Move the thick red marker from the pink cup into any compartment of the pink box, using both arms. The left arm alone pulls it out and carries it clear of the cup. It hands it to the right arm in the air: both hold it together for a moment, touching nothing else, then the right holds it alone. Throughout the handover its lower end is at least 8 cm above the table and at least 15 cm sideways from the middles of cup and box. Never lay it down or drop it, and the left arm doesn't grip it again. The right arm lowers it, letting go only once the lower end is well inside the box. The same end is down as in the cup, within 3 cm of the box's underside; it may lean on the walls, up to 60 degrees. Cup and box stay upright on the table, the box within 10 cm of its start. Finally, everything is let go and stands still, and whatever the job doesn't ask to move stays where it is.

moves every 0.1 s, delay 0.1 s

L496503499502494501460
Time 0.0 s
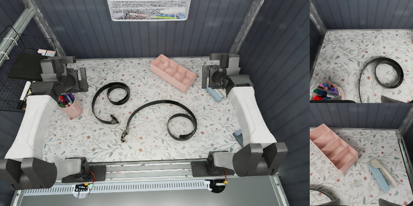C558 R563664379497566575600498506072 L411659371497564577600501503074

L491507499505488502460
L483512496509478503461
L478518493512471503483
L474518491516466502500
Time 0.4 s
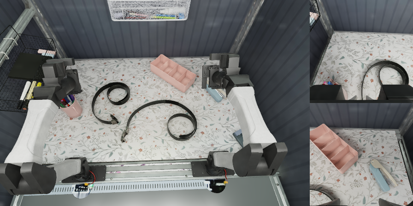C558 R563664379497566575600498506072 L408660370487559580599503514020

L471514491519463502500
L469509490523462501500
L469506488525462500500
L467506487525463499500
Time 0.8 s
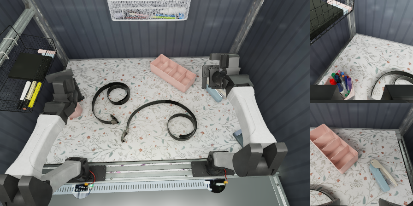C558 R563664379497566575600498506072 L402667366460546580590501544022

L466507486524464498500
L466509496515470500500
L468511505506476501500
L473511510500483501500
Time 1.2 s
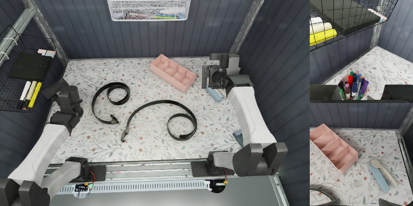C558 R563664379497566575600498506072 L393670363435531569571491570022

L477511509496487501500
L485502506499492500500
L492496504501495500500
L496497501502497500500
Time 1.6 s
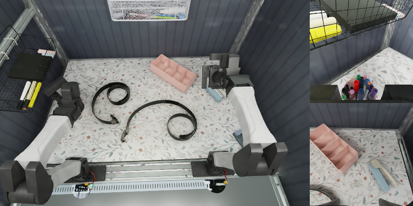C558 R563664379497566575600498506072 L387673365429533562564494577022

L497499500
L497500500
L497500499
L497501499
L497501499
L497501499
L497501499
L497501499
L497501499
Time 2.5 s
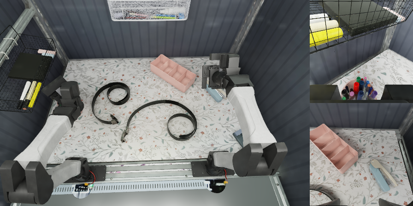C558 R563664379497566575600498506072 L387672365428533562563493577022

L498501499
hold
hold
hold
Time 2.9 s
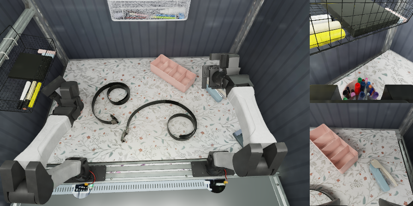C558 R563664379497566575600498506072 L386672365428533561562493578022

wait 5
L494506502497498500500
L488511504494496500500
L489510504495496500500
L490507506496496500500
L492503507497497500500
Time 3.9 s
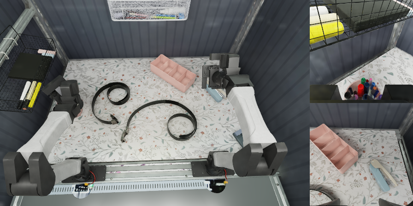C558 R563664379497566575600498506072 L383677366425536556559498581022

L492501506498497500500
L492502505498498500500
L493502504498498500500
L494502505
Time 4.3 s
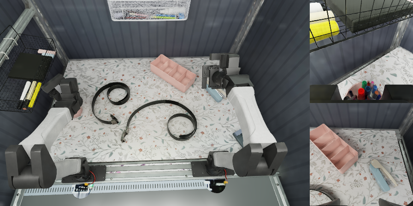C558 R563664379497566575600498506072 L380677367423537552556500583022

L494503505497498500500
L495505504497499500500
L495505504497499500500
L496506502497499500500
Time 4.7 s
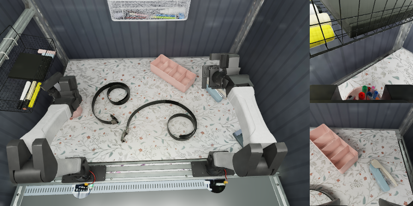C558 R563664379497566575600498506072 L378678369422537550554500584022

L499506501497500500500
L500505500497501500500
L501505499497501499500
L501505499497501499500
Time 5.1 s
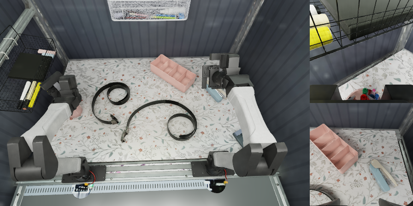C558 R563664379497566575600498506072 L377678370421537549553501585022

L501505499497501499500
L502505498497501499500
L502505498497502499500
L502505498497502499500
L502505498497501499500
L502505498497502499500
L502505498497502499500
L502505498497502499500
L502505498497502499500
L505505497497503499500
L508505496497504499500
L511504494498504499500
L513504492499505499500
L514503491499505500500
L514502490500505500500
L512498490501505500500
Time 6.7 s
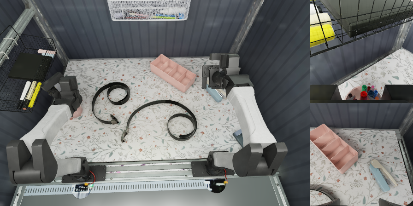C558 R563664379497566575600498506072 L380677369423537552555500583022

L511495490502504500500
L512492489504505500500
L513492489504505500500
L512496489503505500500
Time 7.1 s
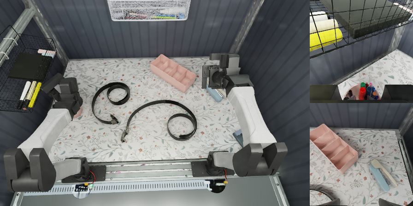C558 R563664379497566575600498506072 L383674366424534556558496581022

L510499491502504500500
L508503492500504500500
L506505494499503500500
L505505496
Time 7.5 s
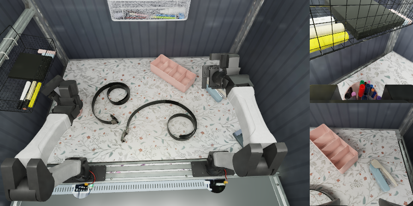C558 R563664379497566575600498506072 L384672365425532558560493580022

L505505497
L505505497
L504505497
L504505497
L504505497
L504505497
L504505497
L504505497
L503504497
L502503498
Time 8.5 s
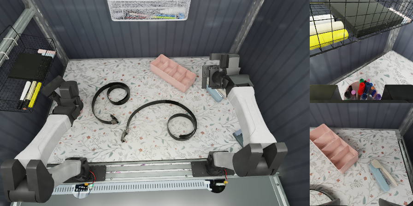C558 R563664379497566575600498506072 L385673365426532559561493579022

L501501499
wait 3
L497501504497499502500
L493502510495497503500
L489503513494496503500
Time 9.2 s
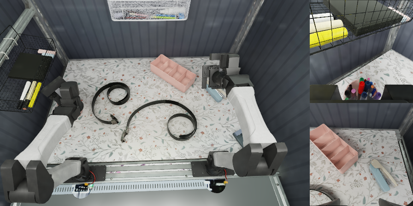C558 R563664379497566575600498506072 L385674365427533559561495579022

L487499515496495502500
L487493512499495502500
L487492510500494502500
L488494509500495501500
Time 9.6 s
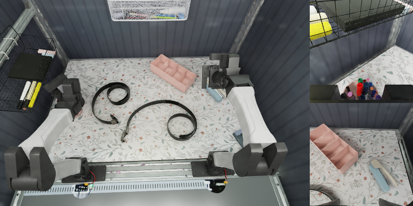C558 R563664379497566575600498506072 L384676368425536556560501580022

L487496509499495501500
L489495506500495501500
L490495506500496501500
L491495506500496501500
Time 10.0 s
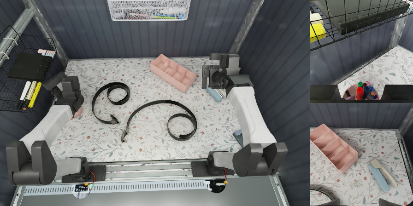C558 R563664379497566575600498506072 L382677369424537553558503581022

L491495506501496501500
L492494505501497501500
L494493504501497501500
L494493504502497501500
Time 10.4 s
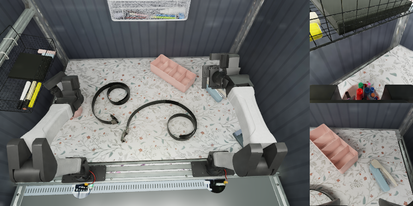C558 R563664379497566575600498506072 L381678370424538552557503582022

L494493504502497501500
L494493504502497501500
L494493504502497501500
L494493504502497501500
L495493503502497501500
L496495502
L498497501
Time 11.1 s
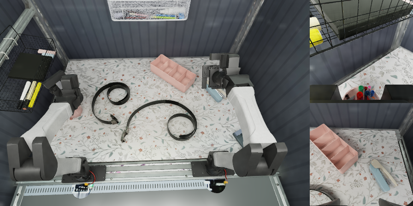C558 R563664379497566575600498506072 L380676371422537551556503583022

L499499500
hold
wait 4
L499502502499500500500
L498505502
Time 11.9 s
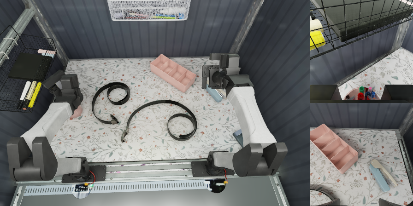C558 R563664379497566575600498506072 L380676370422537550555503583022

L497507503498499500500
L497507503498499500500
L497506504
L497504503499499500500
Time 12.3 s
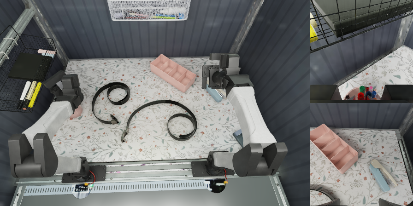C558 R563664379497566575600498506072 L379679371421538549555506584022

L496502503
L495500504
L496499503
L498499503
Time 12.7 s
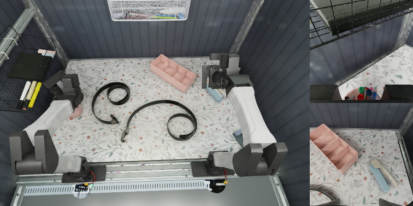C558 R563664379497566575600498506072 L378680371421539547554507584022

L500499502
L500499502
L500499502
L500499502
L500499502
L500499502
L500499502
L501499502
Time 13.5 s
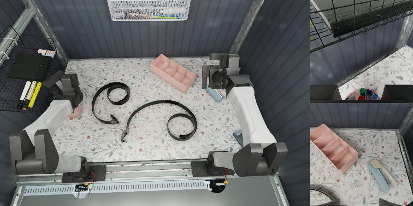C558 R563664379497566575600498506072 L377680371420538547553506585022

hold
L501500502
L501500502
L501500502
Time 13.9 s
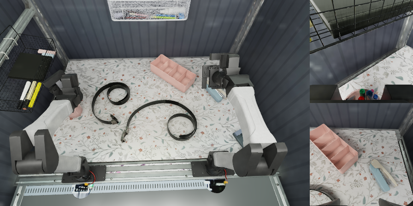C558 R563664379497566575600498506072 L377679371420538547553507584022

L501500502500500499478
L502500502500500499478
L502500501500500499488
L502501500500500499489
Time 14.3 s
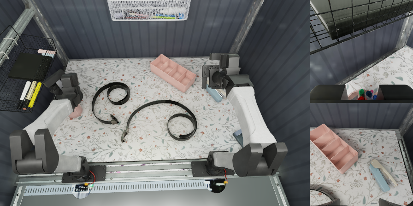C558 R563664379497566575600498506072 L377679372420538547553507584012

L502501500500500499489
L502495500500501501490
L502488500501501502490
L504478499503501505490
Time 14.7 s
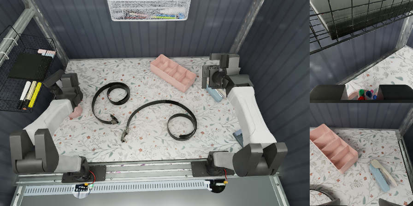C558 R563664379497566575600498506072 L377679372420538547553507584012

L505467498505500507490
L508455495508500510490
L510444494510500512490
L512437492510499512490
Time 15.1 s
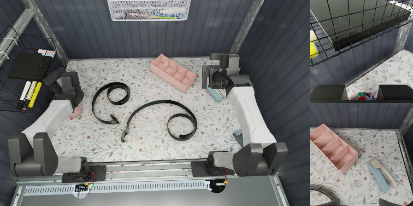C558 R563664379497566575600498506072 L379671372419530550555508583012

L513433490509498511490
L512433490506497507490
L510437487503497504490
L508445486500497502490
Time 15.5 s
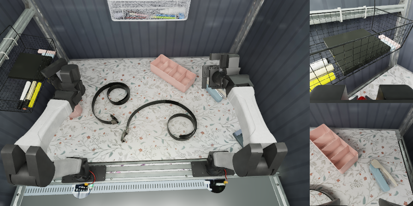C558 R563664379497566575600498506072 L384649373417519553555505584012

L507454485498498501490
L505477485496498501490
L502497487494498501490
L501511489493498501490
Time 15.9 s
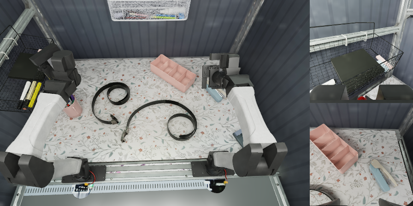C558 R563664379497566575600498506072 L386635371417516553554501584012

L500512491493499501490
L501509493495499501490
L501508494496499501490
L501507494497499501490
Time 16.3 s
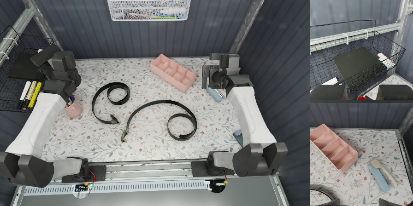C558 R563664379497566575600498506072 L385636370417517552554504584012

L501507494497499501490
L501507494497499501490
L501507494497499501490
L501507494497499501490
L501507494497499501490
L500506495
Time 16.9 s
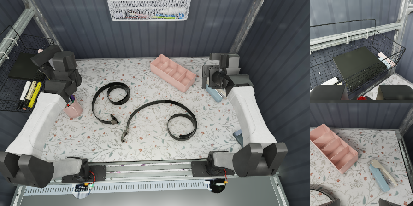C558 R563664379497566575600498506072 L386637370416518552553505584012

L500502496
L500500497
L500500498
hold
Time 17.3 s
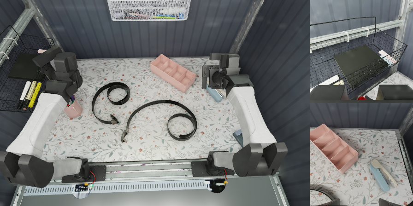C558 R563664379497566575600498506072 L386638369416518551553507585012

hold
hold
hold
hold
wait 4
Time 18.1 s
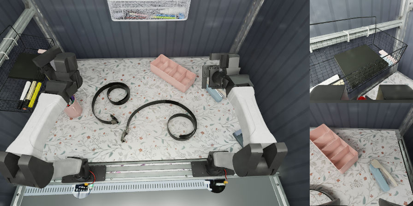C558 R563664379497566575600498506072 L386638369416518551553507585012

hold
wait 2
R492500499502497501500 L509501502499506500490
R484499499504493503500 L518501504498511499490
R470499498508487505466 L534502507497521499490
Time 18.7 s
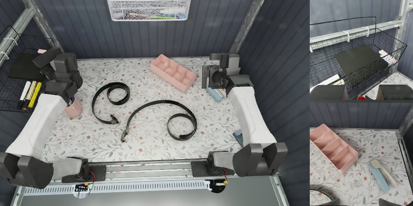C558 R562663379495565576600498507072 L388638369417518553555507583012

R458500497511482507466 L546501511496530499490
R450501497512478509479 L554503513495535499490
R448499499513477509500 L558503516495538498490
R448497501515476510506 L559502517496539498490
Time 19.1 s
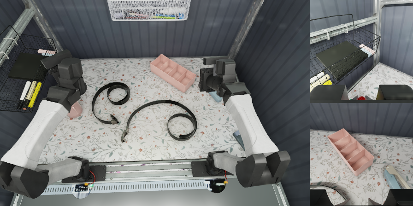C558 R549663376476556579596505526041 L402639371437522574577509563011

R447496501516476510500 L561503517496539498490
R447495500516476510500 L563502517496540499490
R447493500516476510500 L565501517497541499490
R447492500517476510500 L565500516497541498490
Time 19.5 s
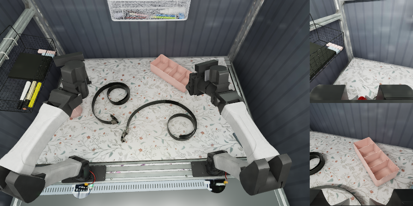C558 R536664375455545578589509545037 L417641374463528589593510535011

R447492499517476510500 L566499515497541498490
R447492498517476510500 L568498515498542498490
R447491498517476510500 L570495516498542498490
R448493498517477510500 L571491515499543497490
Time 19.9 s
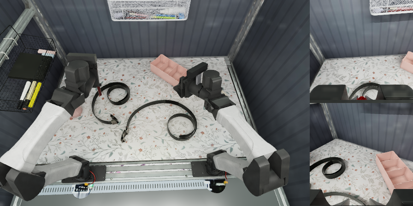C558 R518661374432526568572509569037 L436646378502537593599509494011

R448496497516477510500 L571488514500543496490
R447497497515477510500 L570488511500543496490
R446495497515477510500 L570489510500543496490
R445494504513482508500 L569490508500543496490
